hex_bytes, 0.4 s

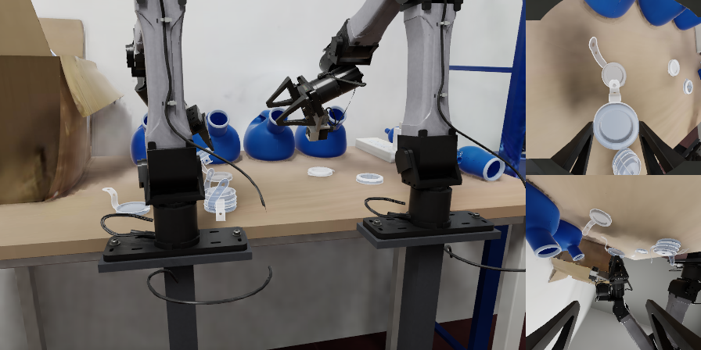R 31 107 924, -90 43 -7, 21 30 -93, 90. L -146 191 901, 40 81 43, 90 -44 0, 62. Camera 276, 0 26 96, 100 0 0

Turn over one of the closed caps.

8008008008008008000568009E782551D8785DF76D
